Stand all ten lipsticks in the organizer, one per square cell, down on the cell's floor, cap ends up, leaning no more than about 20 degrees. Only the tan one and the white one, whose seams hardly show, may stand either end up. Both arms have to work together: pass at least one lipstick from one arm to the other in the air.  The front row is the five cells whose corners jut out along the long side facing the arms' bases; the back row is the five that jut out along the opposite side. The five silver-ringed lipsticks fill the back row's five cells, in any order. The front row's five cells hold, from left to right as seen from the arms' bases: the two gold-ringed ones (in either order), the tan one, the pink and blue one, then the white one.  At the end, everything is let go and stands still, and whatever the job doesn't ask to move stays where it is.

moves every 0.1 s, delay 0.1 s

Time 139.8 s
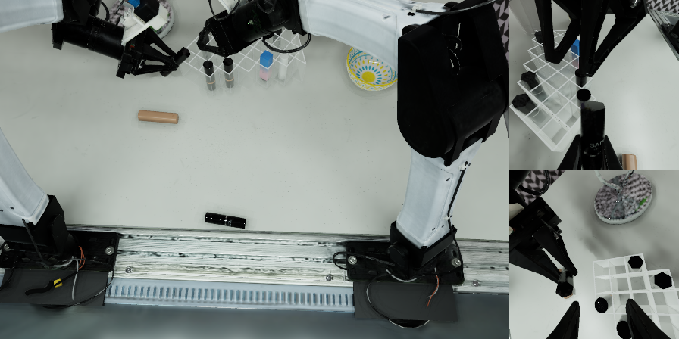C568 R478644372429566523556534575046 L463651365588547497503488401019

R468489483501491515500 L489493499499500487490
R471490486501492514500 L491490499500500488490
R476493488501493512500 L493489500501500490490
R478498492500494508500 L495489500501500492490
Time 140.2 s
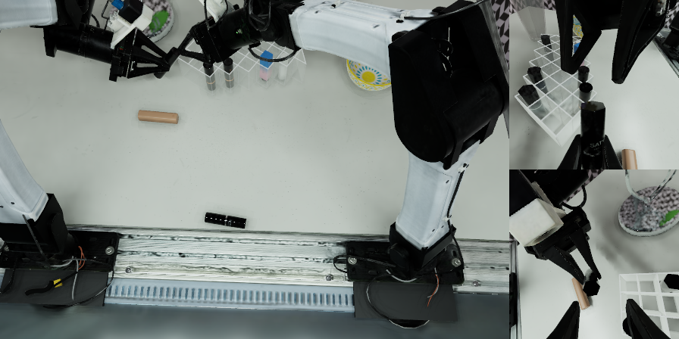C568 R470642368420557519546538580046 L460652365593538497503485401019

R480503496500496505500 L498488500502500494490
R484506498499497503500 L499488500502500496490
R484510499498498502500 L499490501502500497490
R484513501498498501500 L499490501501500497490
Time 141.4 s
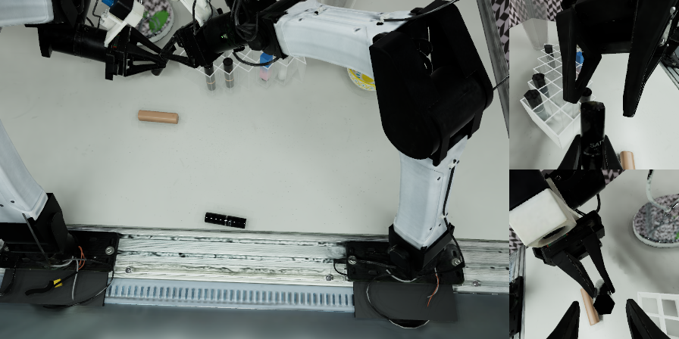C568 R463642366416552517541540582046 L459650365595532497502485401019

R491509503
R491509502
R493508501
R496505500
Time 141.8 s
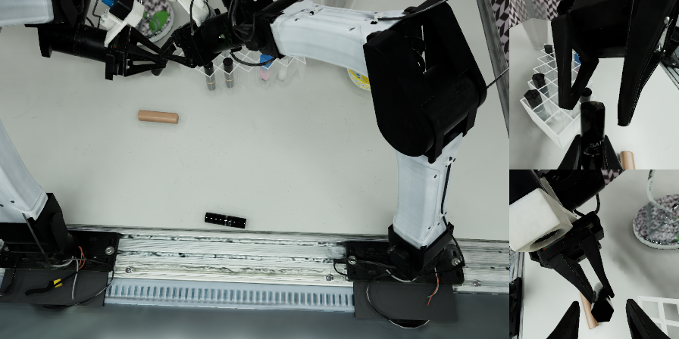C568 R462643367416552517541540582046 L459650365595532497502485401019

R498500501
R499498501
hold
hold
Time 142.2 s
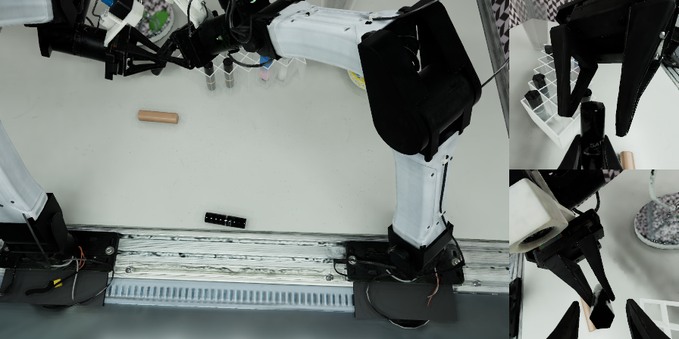C568 R461644367416552516541541582046 L459650365595532497502485401019

hold
hold
R500500500500500500462
R500499500500500500462
R500499501500500500480
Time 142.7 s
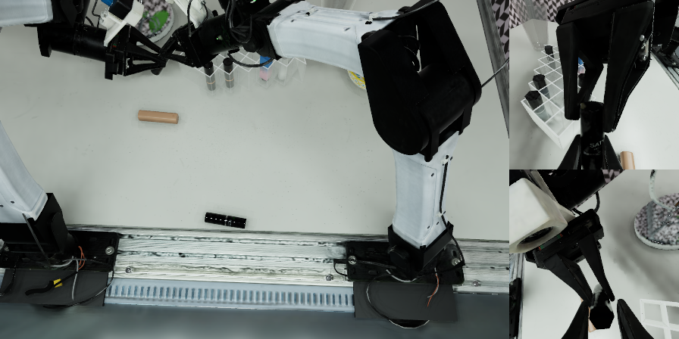C568 R461644367416552516541540582029 L459649365595532497502485401019

R500500501500501500491
R500500501500501500491 L500500500500500500518
R500500501500501500491 L500500500500500500518
L500500500500500500514
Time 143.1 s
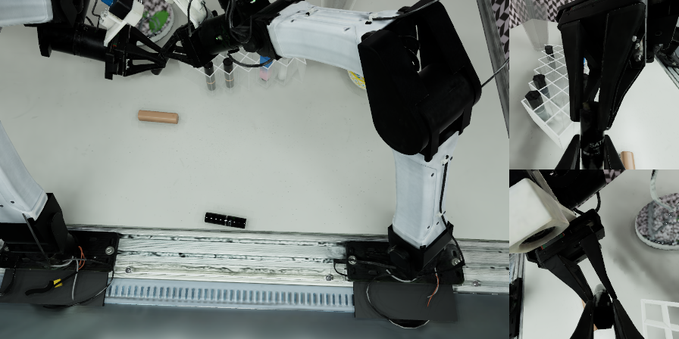C568 R461644367416552516541541582019 L459649365595532497502485401029

hold
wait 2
R501500500 L495499500
L489497500
R507499505501500497490 L483497498500501503500
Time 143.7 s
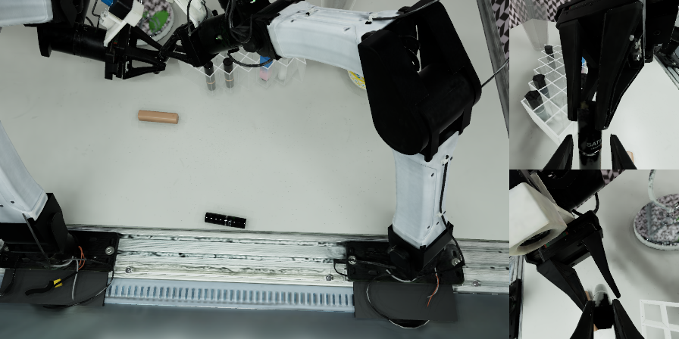C568 R461644368416551517541541581019 L459649365595532497502485401036

R512498509501501495490 L478499496500501506500
R522495517502503490490 L480509489500503511500
R530493522503504485490 L483517483499504516500
R540494527503506480490 L489522479500506520500
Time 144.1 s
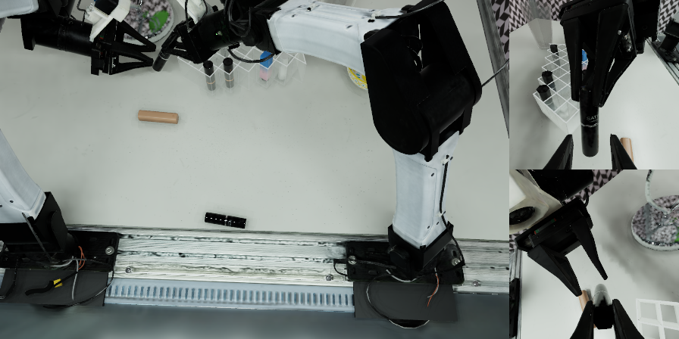C568 R462642369418554518543538582019 L453648366593536498503488401036

R545496528502506477490 L492523477502506523500
R539504518500505479490 L494521480501505520500
R540509515499504477490 L494524482502505521500
R543514515498505475490 L494527483502505522500
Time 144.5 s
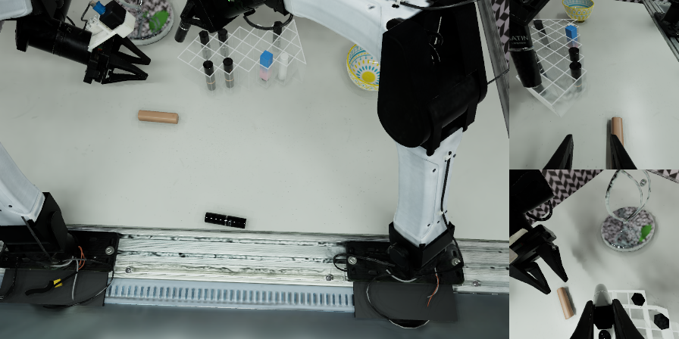C568 R472635380428564527554526580019 L450651360585552496500492400036

R538513513497504478490 L494525485501504519500
R539509513498504479490 L493523486502504520500
R541508513498504479490 L493522488502503519500
R539508513498504480490 L493522487502503519500
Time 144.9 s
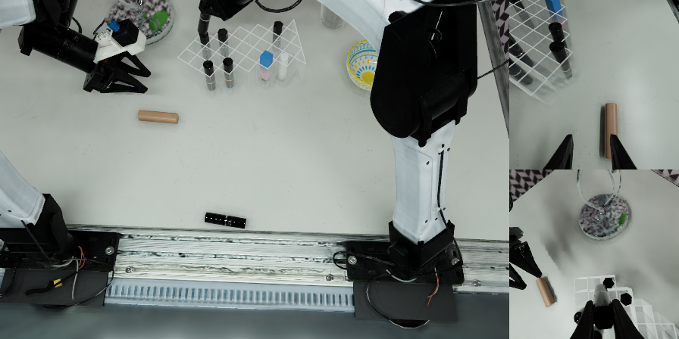C568 R480635385442575531561515578019 L449656356575566495497496400036

R531509507497503484490 L494518491501502514500
R528513503497502486490 L493518492501502514500
R525515502497502487490 L493518492501501514500
R523514503497502488490 L494517490501502514500
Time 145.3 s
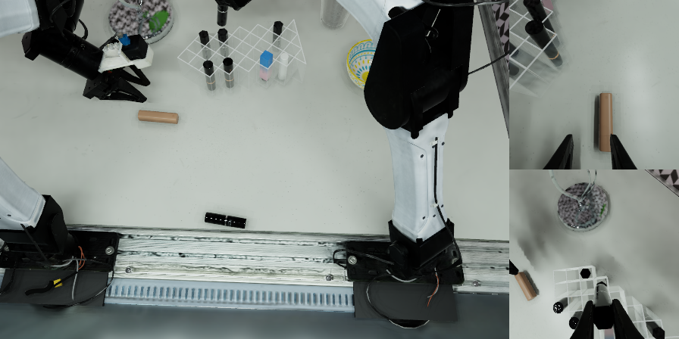C568 R486635389452581534565507576019 L448659354567574495495499400036

R521512505498502490490 L495515492501502513500
R519509503498501492490 L495513495500501511500
R517510502498501494490 L495513495500500510500
R514511501498500495490 L495512494500500509500
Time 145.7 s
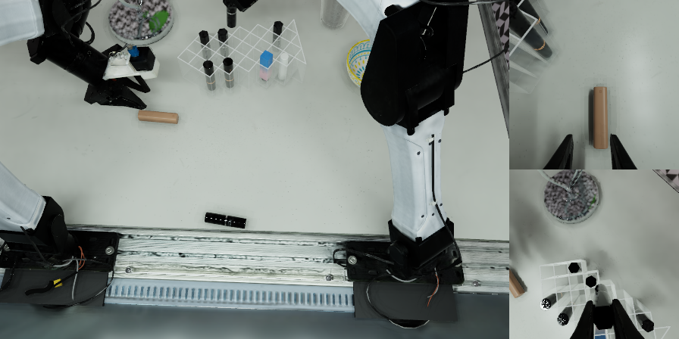C568 R490637390459585534567502574019 L448662351559581496492500400036

R512513501498500495490 L495512493500501509500
R512515501498500495490 L495511494500501509500
R511515500497500495490 L496511495500501508500
R510514500497500496490 L496509496500500506500
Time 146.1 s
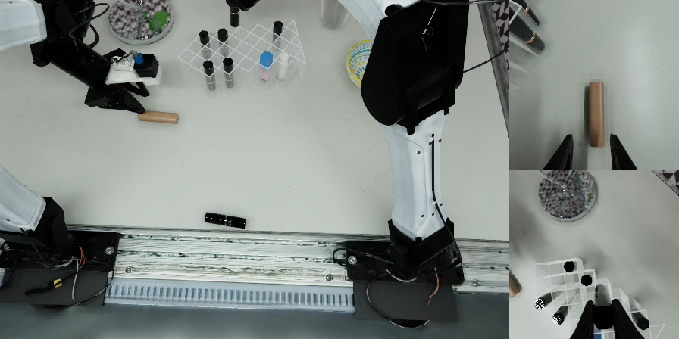C568 R491638391461585535567500574019 L447663350554584496491501400036

R509513499497500497490 L496507497499500504500
R509511499497500497490 L497506498499500503500
R509510499497500497490 L497506498499500503500
R509510499497500497490 L497506498499500503500
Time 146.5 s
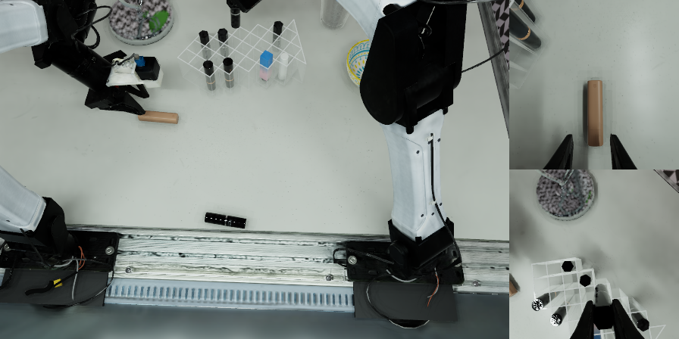C568 R492639391462585535567500574019 L447664350552585497491502400036

R509510498497500497490 L498506498
R506508497497500498490 L499505498
R504506496 L500503498
R501503496 L500502499
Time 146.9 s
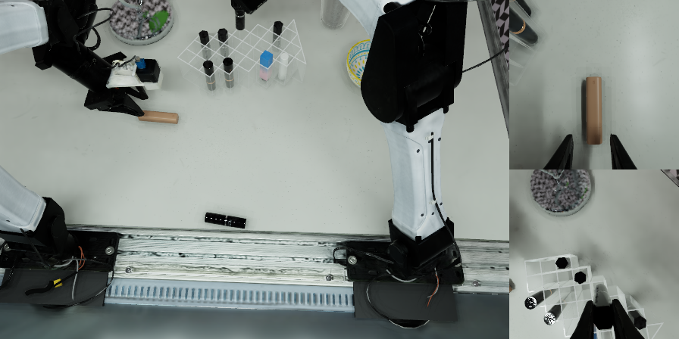C568 R494641392463587534567500574019 L446665349550587496491501400036

R500501497
R500500498
hold
hold
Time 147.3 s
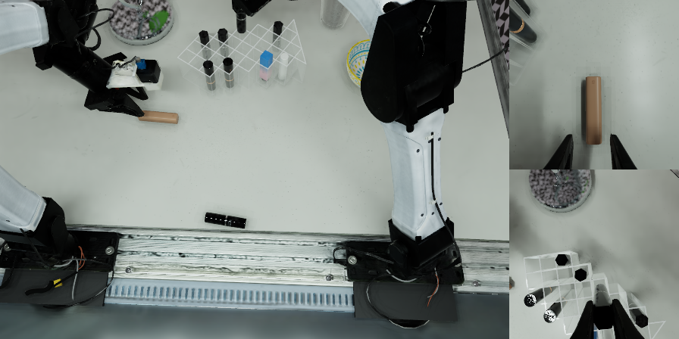C568 R494642391464587532567500574019 L446665349550587496491501400036

R499498500
R499498500
R499497500
R499497501
R499497501
R499497501
R499497501
R499497501
R499499500 L502502500
R499500499500500500490 L503505499
L504509499
R499500500 L504511500
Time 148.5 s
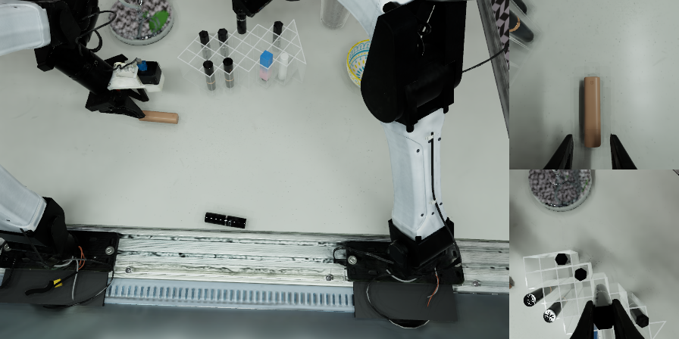C568 R494642391464588532567500574019 L446666349550587496491500400036

R499502500 L505512502
R499503500 L505513503
R500505500 L505512503
R500507501 L504511503
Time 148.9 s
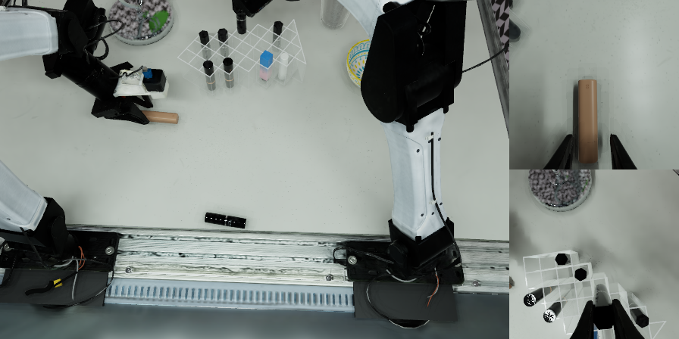C568 R494642391464588532567500574019 L447670348550587494490499400036

R500509501 L504509504
R499508502 L503507504
R499509503 L502504504
R499510502 L501501504
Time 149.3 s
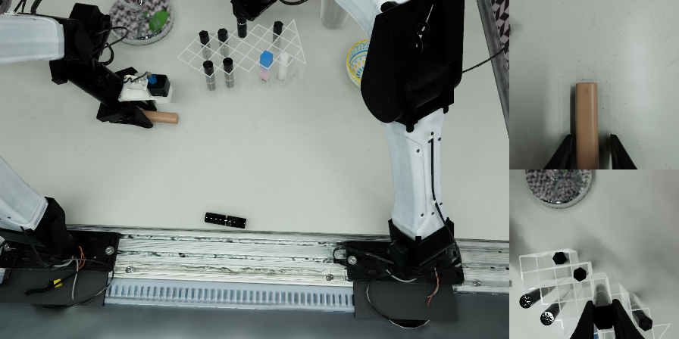C568 R494644391464588532567500574019 L448674348550587495491499400036

R499508501 L501500503
R499505502 L501500502
R499504502
R500504502
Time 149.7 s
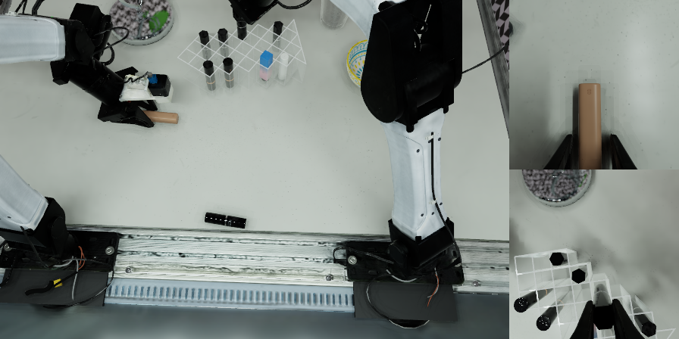C568 R494647391464588532567501574019 L449674348550587496491500400036

R500504502
R500502502
R499501502
R499501502
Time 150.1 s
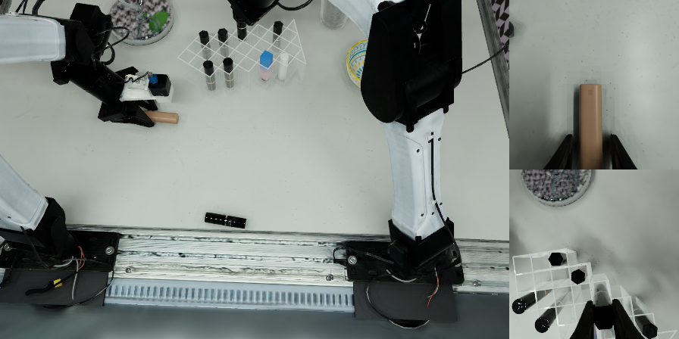C568 R494647391464588532567500574019 L449674349550587496491501400036

R499501501
hold
hold
hold
hold
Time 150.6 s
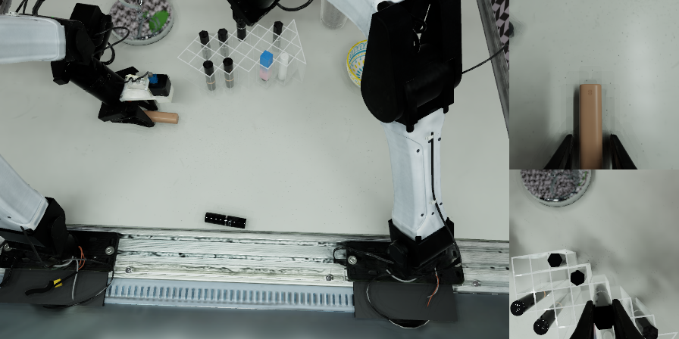C568 R494648391464588532567500574019 L449674349550587496491501400036

hold
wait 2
R500502500 L500500500500499500492
R500505500 L500500500500499500492
R500509500 L500500500500500500476
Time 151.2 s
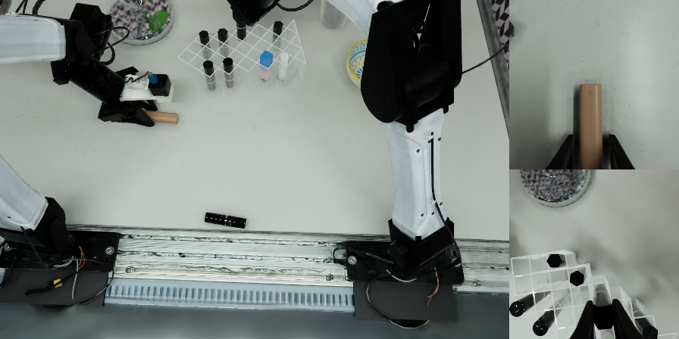C568 R494648391464588532567500574019 L449674349550587496491501400033

R499511500 L500500500500500500480
R498512501 L500500500500500500490
R498513501 L500500500500500500491
R497514501 L500496500500500500491
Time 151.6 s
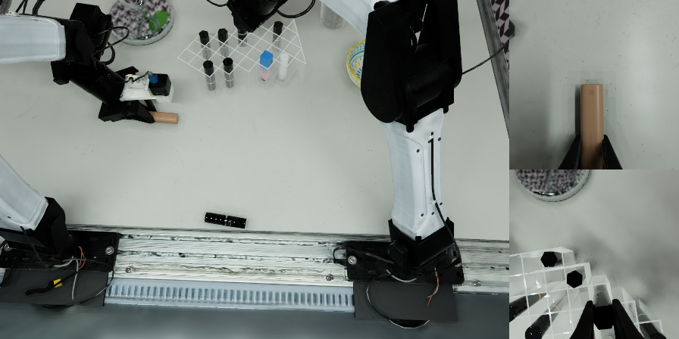C568 R494652391465588532567500574019 L449674349550587496491501400019

R497514501502499501490 L500492499499500500491
R497510501 L501487499499500499490
R497507501 L503481498499500498490
R497502501 L506475500500500496490
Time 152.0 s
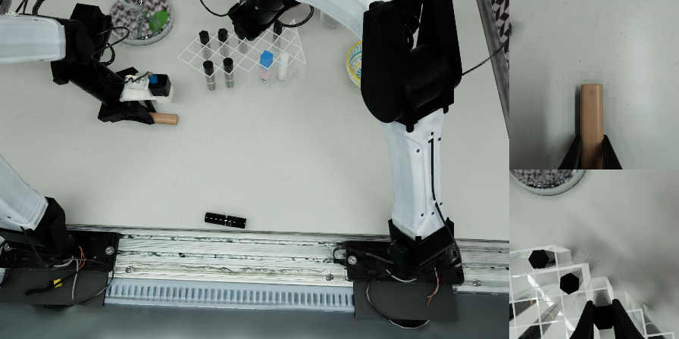C568 R494657391464588532567500574019 L449674348550587495491499400019

R497501501 L509469501500500494490
R497500500501499500514 L514465500499500491490
R497500499501499500512 L518463497498500489490
R498493499500499500509 L522463494497501487490
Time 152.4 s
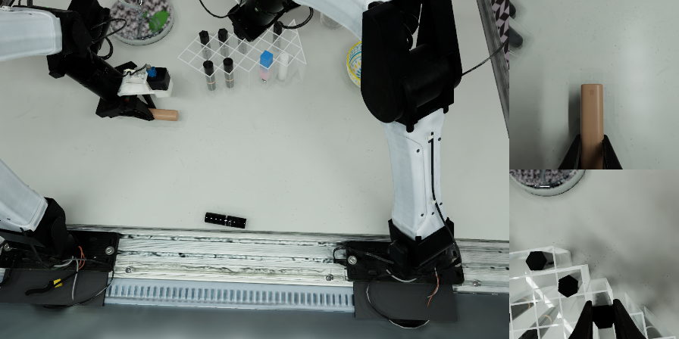C568 R494657391464587533567500574026 L450669348552585493491498400019

R498486498 L524462493496501485490
R498475495500498501500 L526461493496500483490
R498464492501498503500 L528460492495500482490
R500458482502495507505 L529459491495500481490
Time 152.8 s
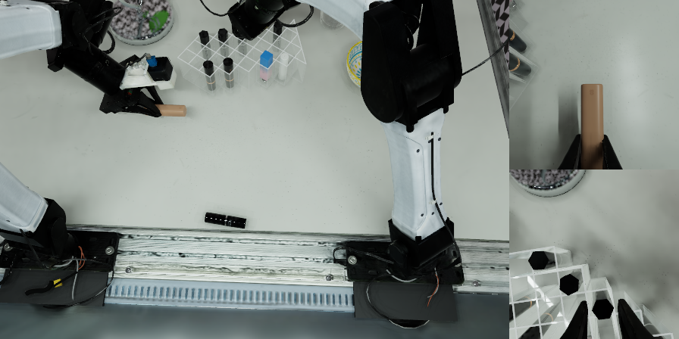C568 R494656391464588533567500574031 L456662345560579489490494401019

R501451472503493512505 L530458492495500481490
R502452461504490516510 L528459493495500481490
R500457459505488519507 L526460494496500482490
R497467466505489518500 L522464496497500484490
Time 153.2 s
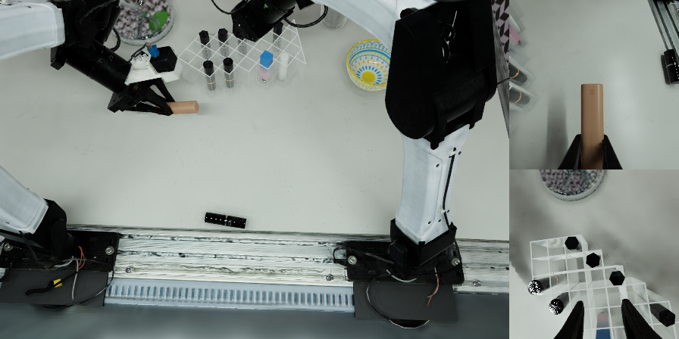C568 R496646381456584531564505577039 L463655342570569484488489401019

R495470468506488519506 L521464496497500485490
R496470468506488520506 L522463496498500484490
R497470469506488519500 L520464497498500485490
R496465467507488520500 L521464497498500485490
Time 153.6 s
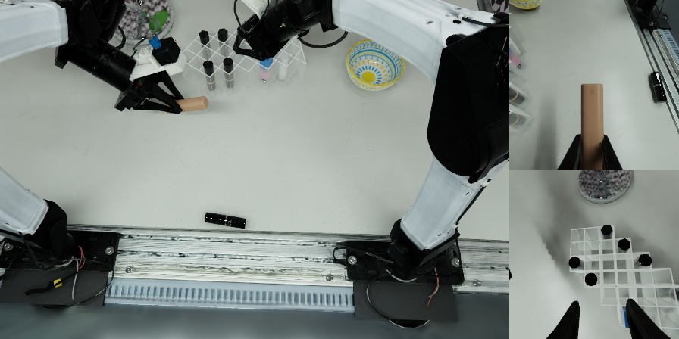C568 R496642369441576528556513582046 L468650340577561480487485402019

R495464466508488521500 L521464498498500484490
R496468466507488519500 L520465499499500485490
R496467465506488520500 L519464499500500485490
R496466464506488521500 L519464499500500484490
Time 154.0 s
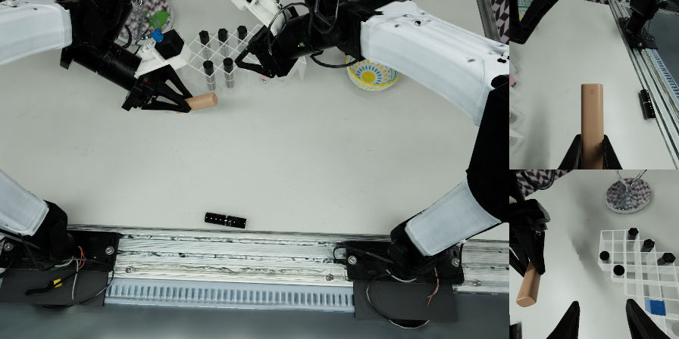C568 R497636358427564525546517587046 L473645338582553477485481403019

R498469465505489519500 L518465499500500485490
R498468463505488520500 L517467498500500485490
R498468464505488520500 L516469498500500486490
R498472467505489518500 L513473497500500488490
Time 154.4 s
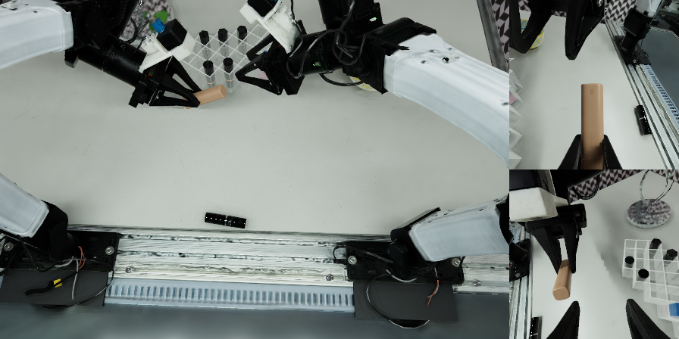C568 R497631348417552521536520591046 L477640337586545476484480403019

R497474470504490516500 L512474497500501488490
R495475474504491514500 L511476497500501489490
R495479478503493512500 L510477497500501489490
R491485487502495509500 L507480497501501491490
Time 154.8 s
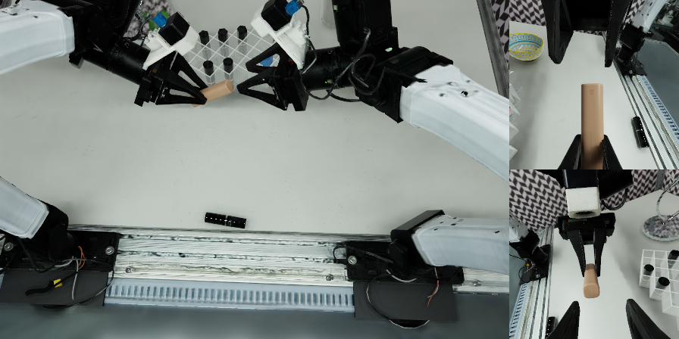C568 R497625338409538516525521594046 L481636336589538475483478404019

R487490492502496506500 L504482498502501493490
R488493496502497504500 L503484499502501494490
R489497499501498502500 L502485499502501494490
R490500501 L502485499503501494490
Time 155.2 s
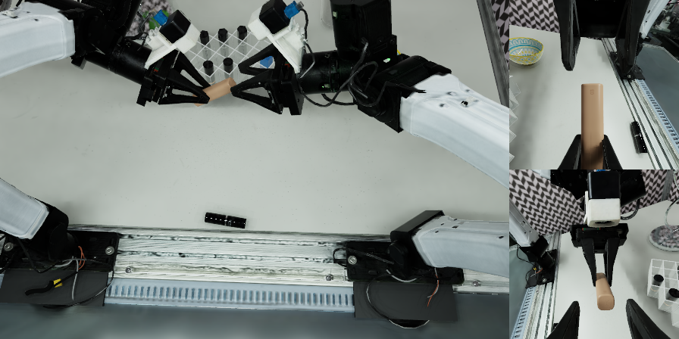C568 R494623336406532514521520596046 L482635336590536475483477404019

R489502501 L502486498503501494490
R491500502 L501488498503501495490
R491498502 L501492499502501497490
R491498503 L500497500
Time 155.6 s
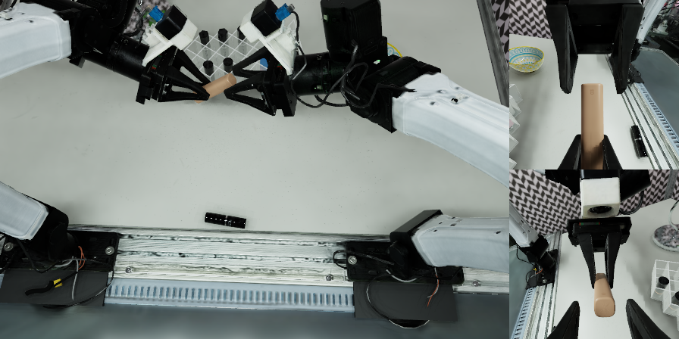C568 R492624336406533513521521596046 L483631336591532475481480404019

R492497502
R495497502
R497495502
R497495501
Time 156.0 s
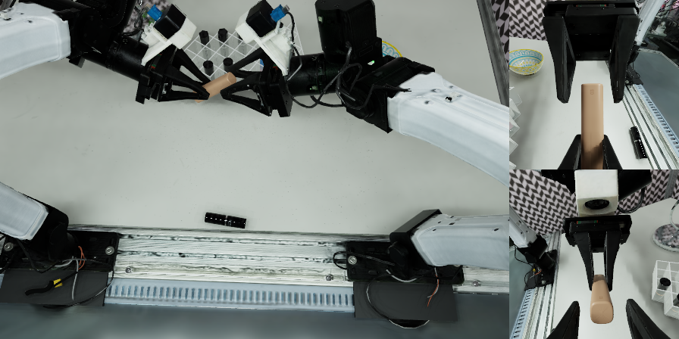C568 R490625336407533513521521595046 L483631336592531475481480404019

R497495501
R497495501
R497496501
R498496501
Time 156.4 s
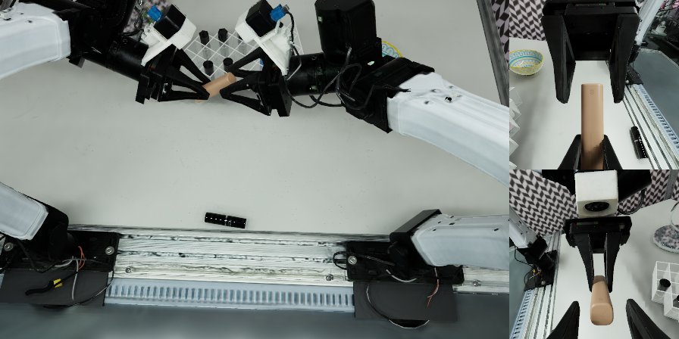C568 R490625336406533513521521596046 L483631336592531475480480404019

R498496501
R499496501
R499496501
R499497501
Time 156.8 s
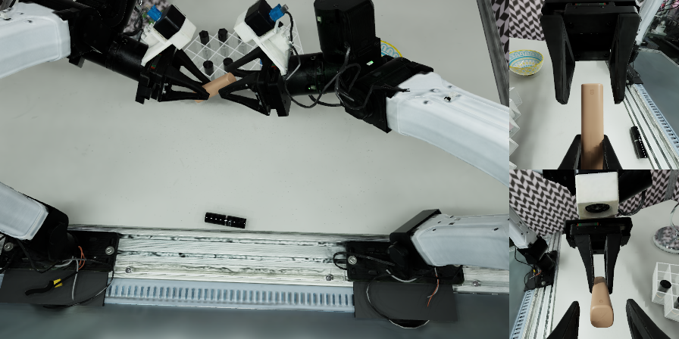C568 R490624336406532513521521596046 L483631336592531475480481404019

hold
hold
hold
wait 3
R500500500500500500462
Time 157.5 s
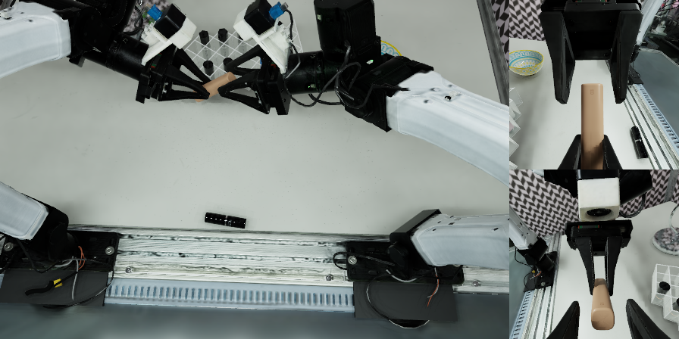C568 R489624337406532513521520596046 L483631336592531475480481404019

R500499500500500500462 L500501500499500501490
R500499500500500500480
R501499500500500500491
R501499500500500500491 L500501500499499500518
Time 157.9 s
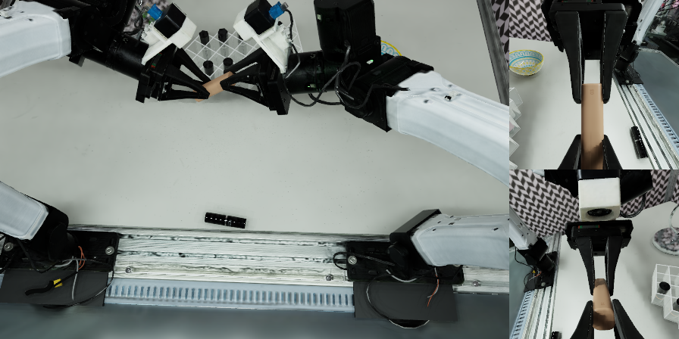C568 R489624337406532514521520596019 L483631336591532475480480404019

R500499500500500500491 L500501500499499500518
L500501500499499500514
hold
hold
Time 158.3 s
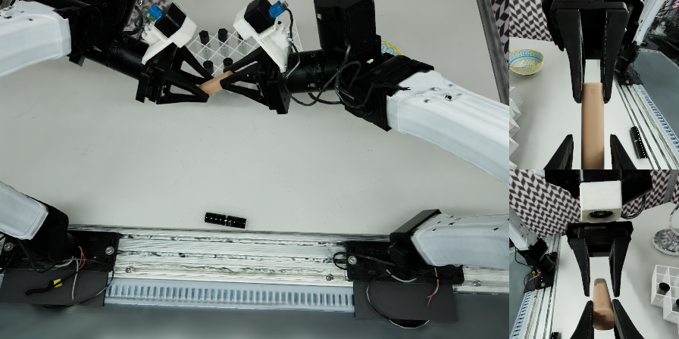C568 R489623337406532514521520596019 L483631336592531475481480404035

hold
L493500500
L487498502
R501501500 L479500499502500503500
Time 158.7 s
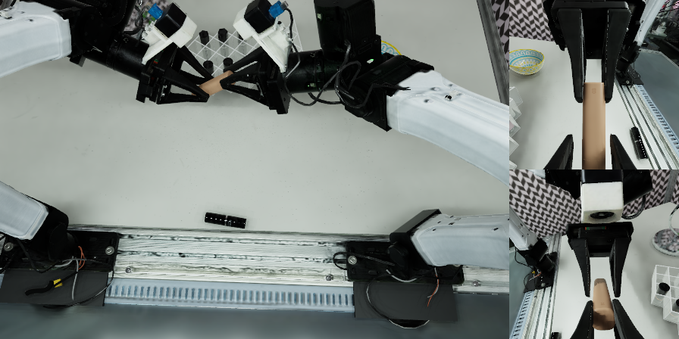C568 R489623337406532514521520596019 L482631336592532475481479404035

L473502497503500506500
R503502504500500498490 L474510489505502509500
R504503508500501495490 L477516481505503512500
R505505516500502490490 L482521475506503514500
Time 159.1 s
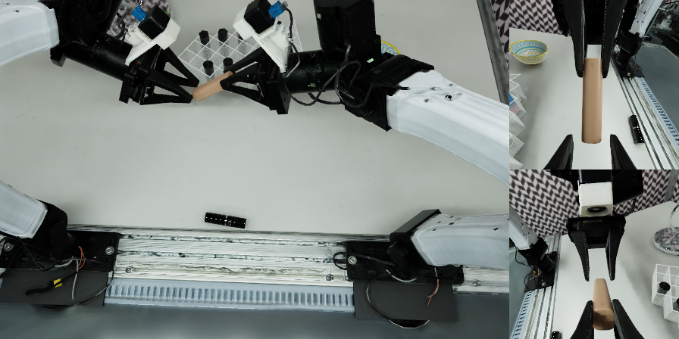C568 R489623337406532513521520596019 L476632337591536477484480403035

R506508522499502486490 L484524470507503515500
R508514528498503480490 L487527468507503516500
R510520529497504476490 L489529469508502517500
R512524528497504473490 L496531468509503517500
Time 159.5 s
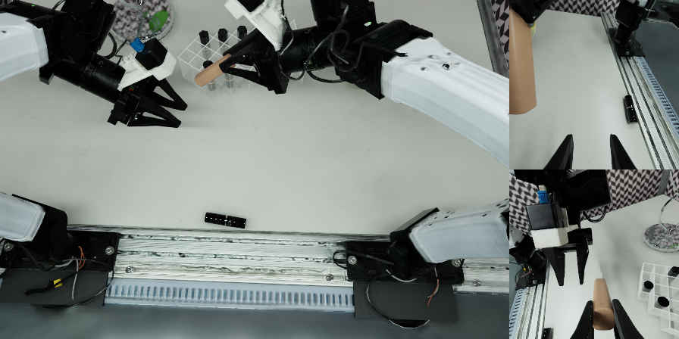C568 R489622345411543515525518595019 L470640328584550478484484403035

R514526527496504472490 L501531470509501517500
R516527528496504471490 L506530472509500517505
R517527527495505471490 L508529475509498517505
R518527526495504470490 L511528477509497517500
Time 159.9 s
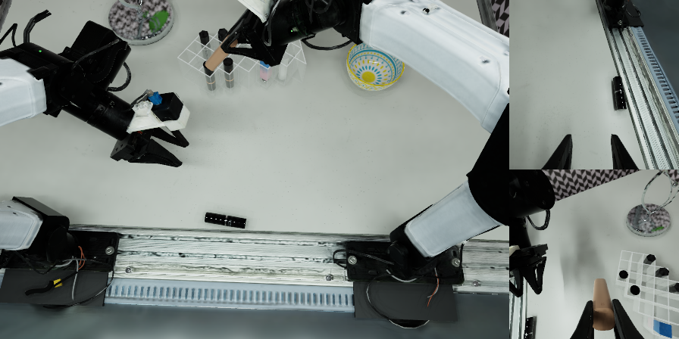C568 R490625356424563518532512594019 L471649314573565478480489403038

R518527524495504470490 L513527479509496516500
R517523514495503477490 L509519491507494512500
R517524511495503478490 L511517494507493510500
R517522511495503479490 L513514495507493509500
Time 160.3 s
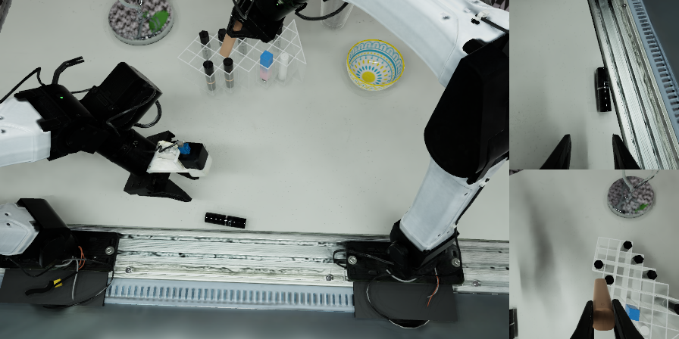C568 R492628365442579520539506592019 L474657304561577481479493403040

R513518512496502482490 L513513492506495507500
R511521509496501484490 L511511494505495506500
R512523503495501485490 L510510498505494506500
R510522502495500487490 L510510497505495505500
